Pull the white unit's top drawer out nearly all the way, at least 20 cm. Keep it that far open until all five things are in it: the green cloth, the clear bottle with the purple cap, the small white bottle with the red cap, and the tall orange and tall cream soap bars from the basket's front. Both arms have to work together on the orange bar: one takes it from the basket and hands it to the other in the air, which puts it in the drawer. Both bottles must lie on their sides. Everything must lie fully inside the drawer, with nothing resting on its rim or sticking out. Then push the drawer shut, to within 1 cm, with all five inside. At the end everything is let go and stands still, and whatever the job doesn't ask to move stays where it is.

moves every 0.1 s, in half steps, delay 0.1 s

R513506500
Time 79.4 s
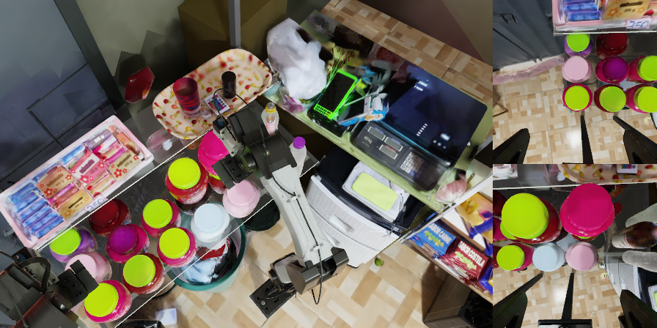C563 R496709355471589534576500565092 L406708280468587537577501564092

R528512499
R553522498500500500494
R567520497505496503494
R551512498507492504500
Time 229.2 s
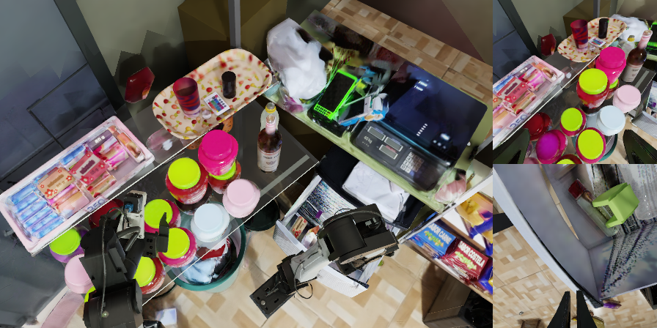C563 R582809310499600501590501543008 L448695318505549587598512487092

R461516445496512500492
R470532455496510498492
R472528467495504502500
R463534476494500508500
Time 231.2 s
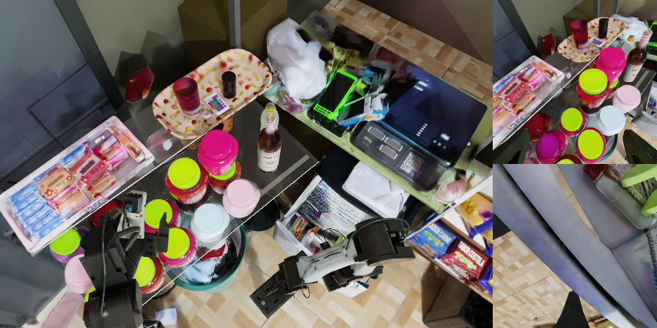C563 R577825303499600499593501536000 L448695318505549587598512487092

R500498496
R500498496
R500498496
R500498496
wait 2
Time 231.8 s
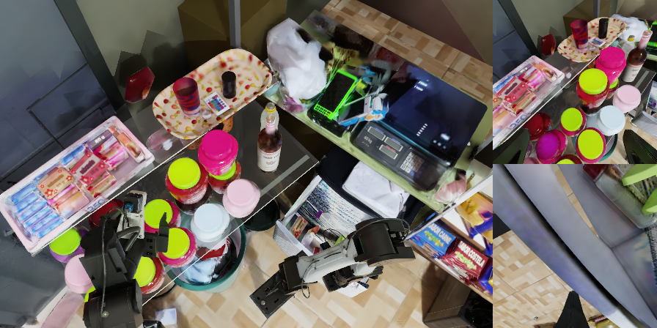C563 R577825302499600499593501536000 L448695318505549587598512487092

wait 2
R510498512
R518498525
R535498541
R545500556502504496500
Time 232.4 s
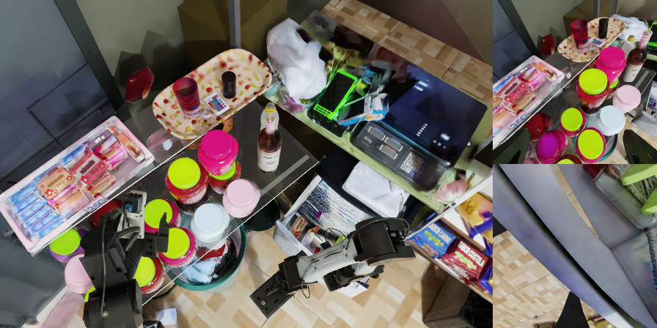C563 R577825303497600496593504537000 L448695318505549587598512487092

R560500579517516493500
R572500595528528490500
R562500585530528491500
R559500590533532493500
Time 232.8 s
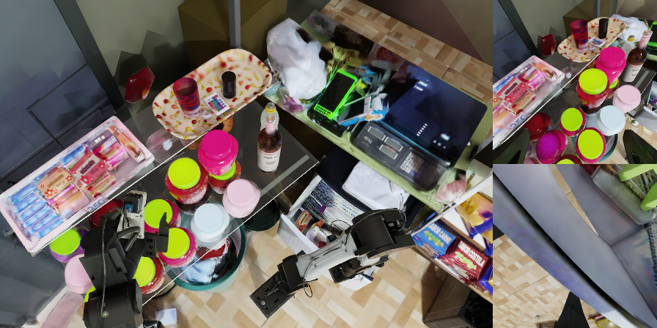C563 R585825311501600500595499530000 L448695318505549587598512487092

R559500594538534493500
R552500586535530494500
R559498594538530493500
R562496601540534494500
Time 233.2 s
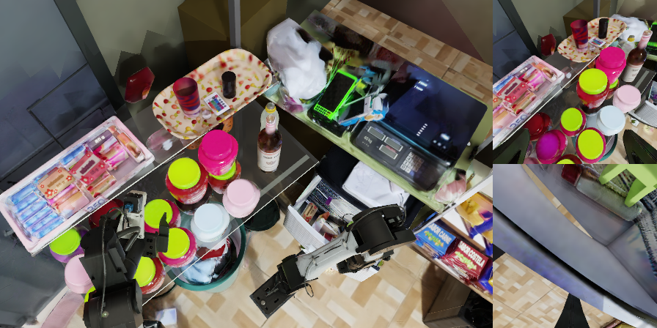C563 R591825319505599510599493515000 L448695318505549587598512487092

R554496590535528494500
R558494596538530493500
R559494599540532494500
R548496589536528496500
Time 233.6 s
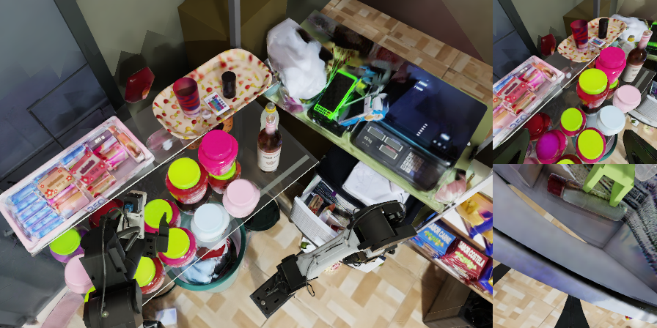C563 R599826328513597521599487499000 L448695318505549587598512487092

R553492593538530497500
R557492598540532496500
R548492589535526498500
R551490592535526498500
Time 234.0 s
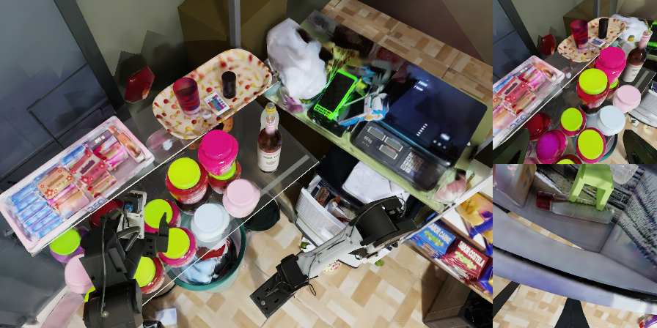C563 R606826337521593531597484482000 L448695318505549587598512487092

R548488589535526498500
R548490589534526495500
R536488573529518497500
R533488567525514500500
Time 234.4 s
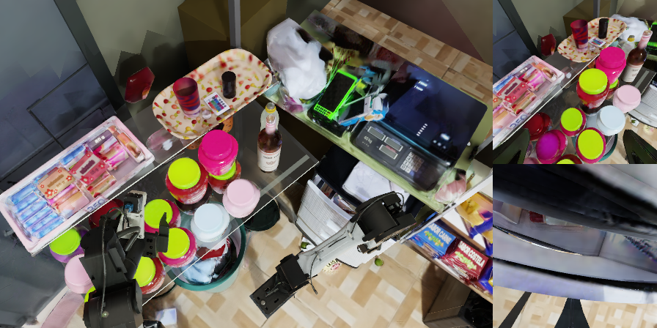C563 R611826345528588538593484468000 L448695318505549587598512487092

R528488562523512499500
R530488563524510497500
R528488562522508496500
R526488559520508497500
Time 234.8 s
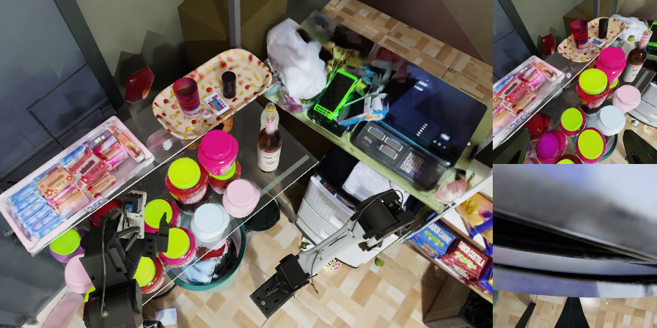C563 R614826348531586540591485461000 L448695318505549587598512487092

R525488556520506497500
R523488555518506496500
R523488555518504496500
R522488552517504498500
